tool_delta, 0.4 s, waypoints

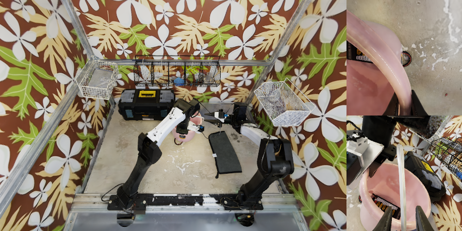R 198 656 519, -97 13 21, 12 -49 86, 28. L 57 721 460, 0 100 8, -20 8 -98, 15. Camera 894, 0 78 63, 100 0 0

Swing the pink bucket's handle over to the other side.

R504500512501501500501 L501499502500501500485
